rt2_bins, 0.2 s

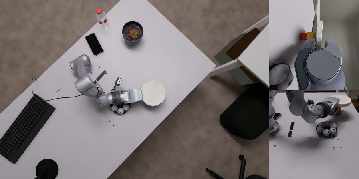R 416 105 112, 63 75 -21, 13 17 98, 44. Camera 424 42 1324, -5 5 -100, 74 68 0

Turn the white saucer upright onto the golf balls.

0 130 131 129 129 129 128 183
